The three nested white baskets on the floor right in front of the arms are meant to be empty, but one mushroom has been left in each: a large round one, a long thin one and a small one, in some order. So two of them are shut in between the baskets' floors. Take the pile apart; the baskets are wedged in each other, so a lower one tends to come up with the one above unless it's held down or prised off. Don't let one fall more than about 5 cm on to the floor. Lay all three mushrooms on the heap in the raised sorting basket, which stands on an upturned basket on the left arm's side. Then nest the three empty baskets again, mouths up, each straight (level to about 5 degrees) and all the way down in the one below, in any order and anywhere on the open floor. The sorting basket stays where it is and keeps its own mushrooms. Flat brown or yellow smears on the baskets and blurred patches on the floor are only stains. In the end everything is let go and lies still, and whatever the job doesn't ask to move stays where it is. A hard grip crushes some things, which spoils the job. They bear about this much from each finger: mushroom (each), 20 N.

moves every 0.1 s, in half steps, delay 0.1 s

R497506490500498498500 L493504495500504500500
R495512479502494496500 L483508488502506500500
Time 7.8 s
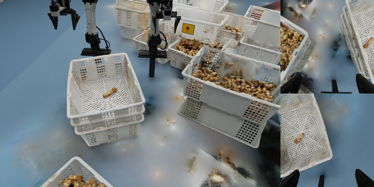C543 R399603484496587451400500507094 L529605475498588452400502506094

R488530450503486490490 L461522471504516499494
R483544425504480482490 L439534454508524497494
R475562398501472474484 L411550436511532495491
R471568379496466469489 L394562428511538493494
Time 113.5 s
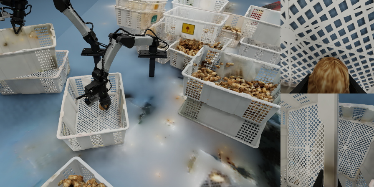C543 R299633533474583450464540584013 L440723458500600499458501591059

L504434502
L506394499
L505362491
L502334484
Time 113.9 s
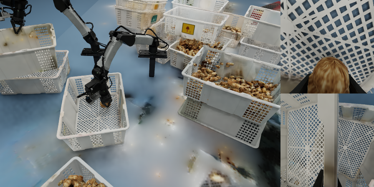C543 R299633533474583450464540584013 L442715460502600502458499591059

L504326482
L512330485
L516336486
L516344486
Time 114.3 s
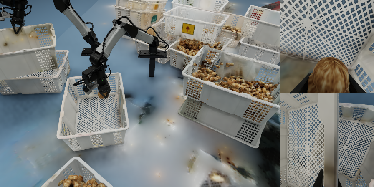C543 R299633533474583450464540584013 L442693459501600500459500591059

L514348488
L513374492
L511398495
L510430497
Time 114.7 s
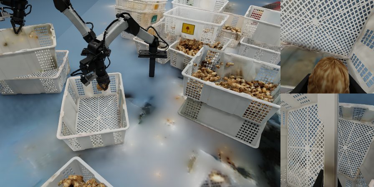C543 R299633533474583450464540584013 L444678458501600500459500591059

L507448495
L503454490
L500456486493498505500
L498456484493498505500
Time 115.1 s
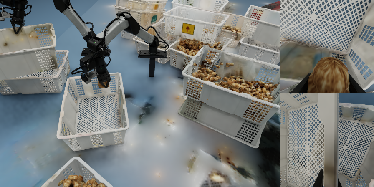C543 R299633533474583450464540584013 L445676459503600503459499591059

L496460485493498505500
L497470490495498505500
L498484498
hold
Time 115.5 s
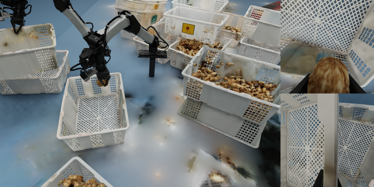C543 R299633533474583450464540584013 L444670457500600499458501591059

L498506502
L498508502
L498508500
L498506500
L498506500
L498506500
L498506500
L498506500
L498506500
L507500495500496500500
L515496490498492502500
R505500491500496500490 L540480473496482503500
R509500477500494500490 L562464458491472507500
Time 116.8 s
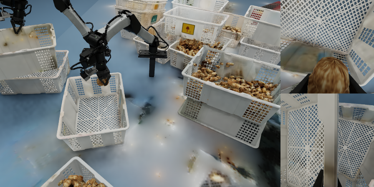C543 R299632533474583450464540584013 L446670456500600499457501590059

R521502446500484500490 L594438440485456510500
R533504416500476500490 L615414424478444515500
R553506370500462500490 L638396415471432519500
R569508339500454498490 L652392415469426518500
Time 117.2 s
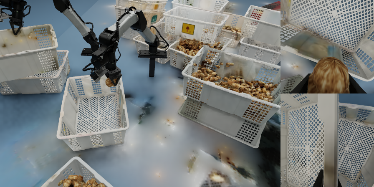C543 R300633524478582448455539581013 L465660445497600493435503576059

R585508327501450496490 L666396431469422518500
R591506328501448496490 L671402441470422516500
R599508339501450496490 L674406462470422516500
R604510350501450496490 L675404470466420516500
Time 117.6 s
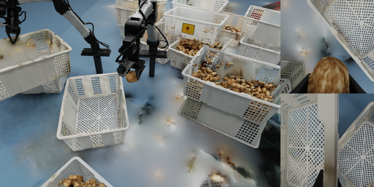C543 R313633493493582443433539564013 L495644435496598479410506543059

R613514359503452494490 L679406487464420516500
R622518364503452494490 L680404497462420513500
R633522372505450493490 L685424502468426510500
R641524377505450491490 L687446502475432507500
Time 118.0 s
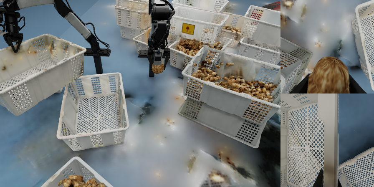C543 R331633469507581442418538542013 L527630436503594465400504502059

R648526386507450491490 L691474506485438504500
R654526397507450491490 L690486510492442503500
R664528414509452493490 L687490522494446501500
R669528427509452493490 L685506534500448502500
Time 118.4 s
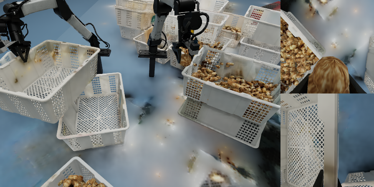C543 R354634448523581446409537517013 L560623441515591462405502468059

R669528439511454493490 L678526557507450505500
R666532445511454493490 L674530571509450507500
R645532456513462494490 L666528588507450507500
R623530465513468496490 L661524599505450507500
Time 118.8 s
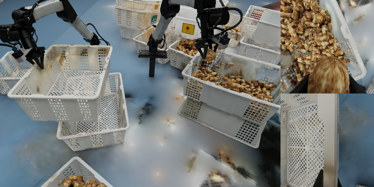C543 R381636435536581454407537492013 L590625454523593471418502442059

R585526483513478496490 L634556586507458509500
R557522495513486496490 L611588565507466509500
R529520508513494496490 L569624525509480511500
R514520516513498496490 L543646493507490511500
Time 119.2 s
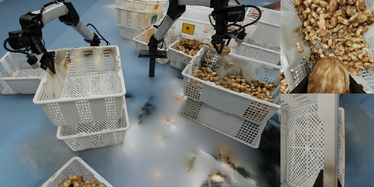C543 R392637429541581458409537481013 L609632470524595481433502426059

R506520517513500496490 L532652470505496507500
R506520519513500496490 L533648464501498504500
R506520519513500496490 L533638462500498500500
R506520517515500496490 L531632464498496500500
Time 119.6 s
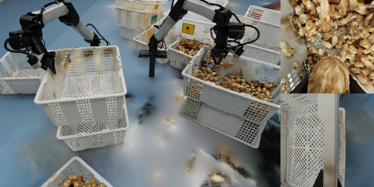C543 R392637429541581458409536481013 L611652469517598487433502426059

R506518517513500496490 L526610467
R504516513510500497490 L524594471
R503510510506502499490 L519596480
R501504506 L516604484
